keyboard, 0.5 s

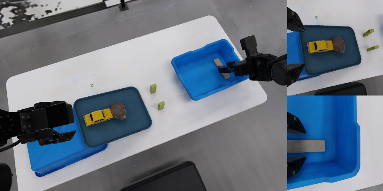R 404 781 445, -21 84 49, 92 1 39, 48. L -228 537 118, 21 94 27, 21 22 -95, 65. Camera 817, 0 94 35, 100 0 0

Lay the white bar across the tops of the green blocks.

R> a2 f13 w5 x48
